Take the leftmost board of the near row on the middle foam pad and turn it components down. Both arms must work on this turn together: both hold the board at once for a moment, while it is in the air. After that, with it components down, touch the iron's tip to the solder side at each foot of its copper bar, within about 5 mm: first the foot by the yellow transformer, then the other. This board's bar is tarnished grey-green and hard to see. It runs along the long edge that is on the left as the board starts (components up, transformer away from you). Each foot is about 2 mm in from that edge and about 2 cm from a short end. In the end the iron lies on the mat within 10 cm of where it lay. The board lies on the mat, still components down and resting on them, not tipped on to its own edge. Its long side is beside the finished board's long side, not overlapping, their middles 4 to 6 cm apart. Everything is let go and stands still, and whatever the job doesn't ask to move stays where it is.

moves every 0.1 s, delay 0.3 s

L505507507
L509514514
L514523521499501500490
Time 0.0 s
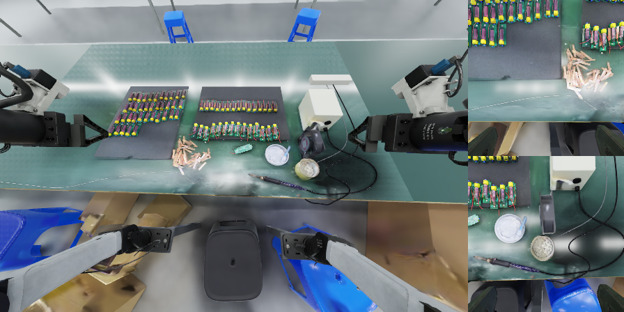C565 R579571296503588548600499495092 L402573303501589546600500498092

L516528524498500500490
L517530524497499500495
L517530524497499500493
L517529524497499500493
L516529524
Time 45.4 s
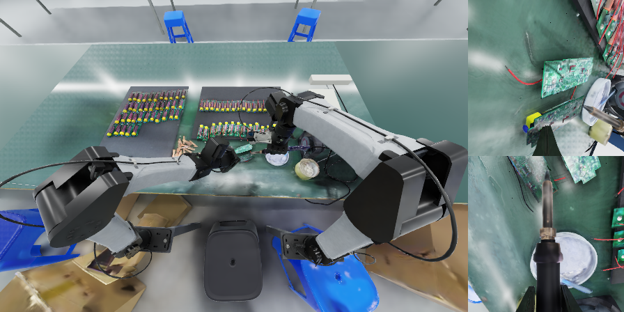C565 R537627316500600500521500598024 L502646314562571534562429535000

R500502500
R500503499499501500490
R500505499
R499507500498501500490
R499509500497501499490
R499511500496501499490
R500512499496500499490
R500513498496500499490
R500514497495500499490
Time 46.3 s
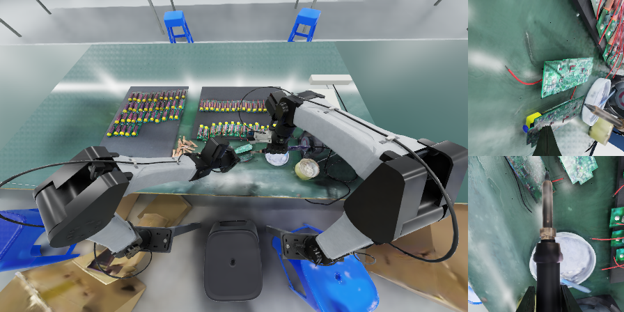C565 R537627316500600502522499597024 L502646314562571534562429535000

R500514497495500499490
R500514497495500499490
R501514497495500499490
R501512497496500499490
R501507498
R501504498
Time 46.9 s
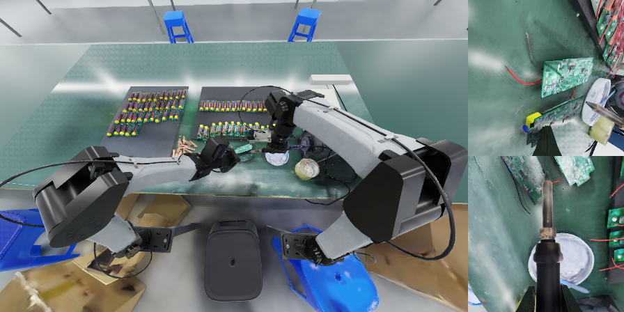C565 R537628316500600500522500597024 L502646314562571534562429535000

R500503498
R500503498
R501503498
R500503498
R500503498
R501503498
R501503498
R500502498
R501502498
R500502498
R500502498
R500502498
R500502499
R500501499
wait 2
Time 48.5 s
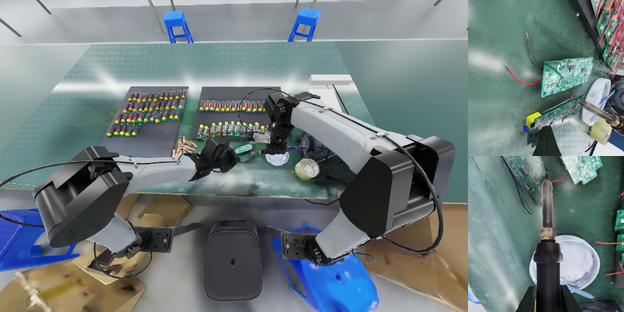C565 R537630316500600498523501597024 L502646314562571534562429535000

R500498499
R500495498501499500490
R500490499503499501490 L500498500
R501485498504499501490 L500495500
R501479497506499502490 L500491500501500499500
R501473497507499502490 L500487500
R501469498509499503490 L500482500503500498500
R500466500510499503490 L501477501504500496500
R498473493512499509490 L503470503505500495500
R496481485513499516490 L505463505507500494500
R495487478512499521490 L507454507509500492500
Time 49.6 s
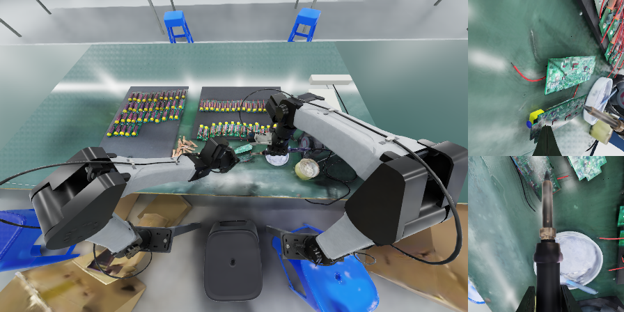C565 R537627314499600500523500597024 L501646313561572533563431535000

R494489476511499523490 L509446509511500490500
R491490476511499524490 L512436512513500488500
R489491476511498524490 L514428513514500487500
R488491476511498525490 L504427512513501488518
R487491476512497525490 L493430509511501489518
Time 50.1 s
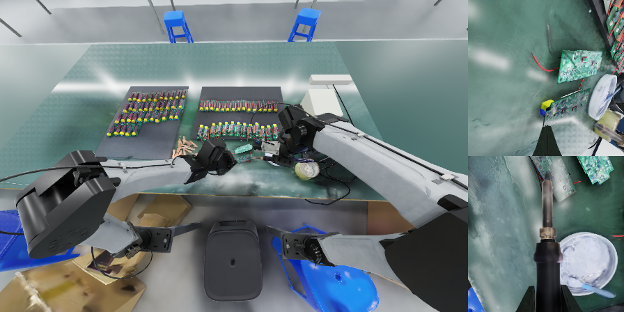C565 R538629304479597512525494597024 L499643311560572534563431536000

R486495478511497525490 L486432508510501490529
R484499480511497524490 L483433510511501490520
R483505488508497518490 L487437511511502490518
R483508496506497512490 L493442509511503490510
R487501503505498508490 L500450509510503490505
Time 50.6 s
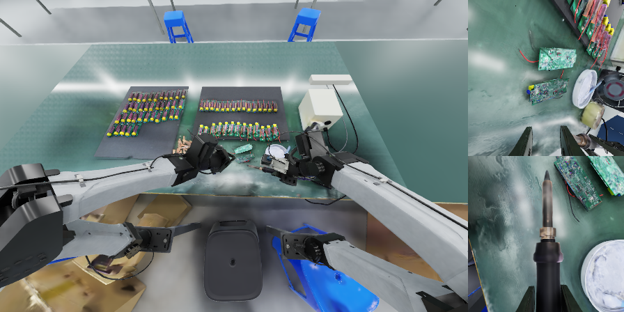C565 R535635293454586523529490595024 L492632310561571536561429535036

R491502503500499505490 L505455509510503491500
R493503503497500503490 L507458509510503491500
R493499505 L507458510510502491500
R494498507500500503490 L507458510510502491500
R493497509501500503490 L507457511510502491500
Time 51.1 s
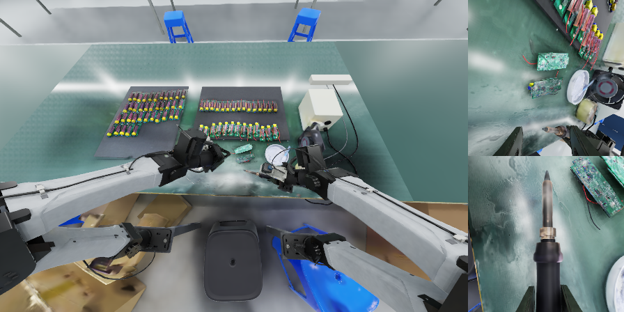C565 R533642290448582521528493596024 L488628310562570536561428534045

R494496509 L507462510509502492500
R494494510501500503490 L507472509507501494500
R494493510502499503490 L506482507505501496500
R493492511502499503490 L504489505503500498500
R493491513503500503490 L502493503
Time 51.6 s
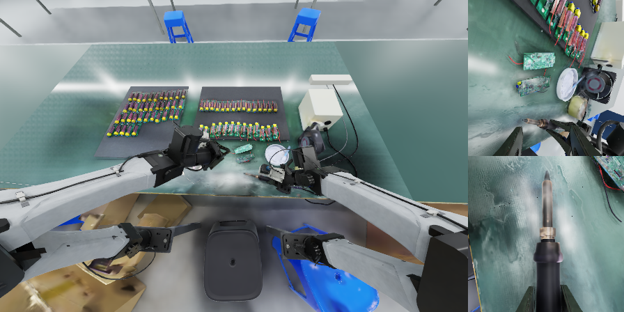C565 R533646289448584516528499596024 L489620311566564539557423529045

R494494513502500502490 L501496502
R494495512
R495496512502500501490
R496496511
R496496510
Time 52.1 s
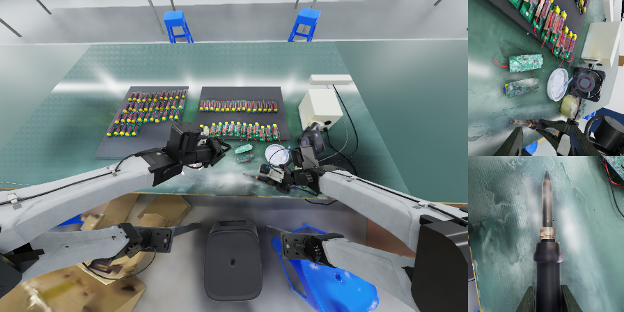C565 R533647289447583514528502596024 L490618312568561540555421527045

R497496510
R497496510
R497496510
R497496510
R497496510
R497496510
R497496510
R497496510
R497496509
R497496509
R497496510
R497495510503500499534
R497494510503500499534
R497489511505500500520
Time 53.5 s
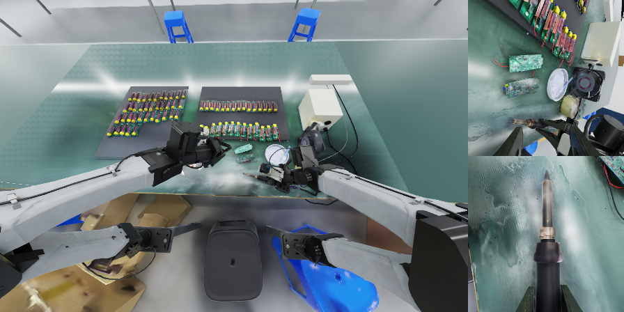C565 R532647290446583514528502596025 L490618312568561540555421527045

R499487512506501500500
R499483511507501500500
R499479512509501501500
R498472511512500502500
R498469510512500502500
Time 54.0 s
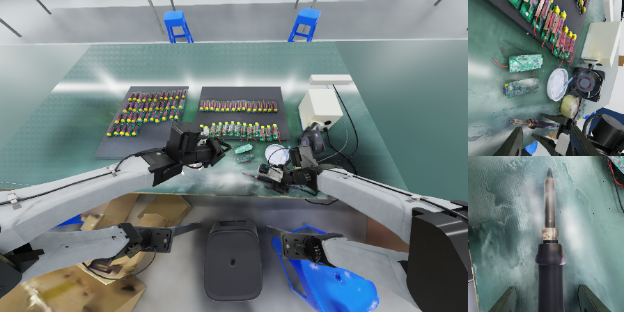C565 R532648289447584513527503596057 L490618312568561540555421527045

R498460507509500502500
R499453504506500501500
R498442510507500501500
R497435517510500502500
R497443515510500502500
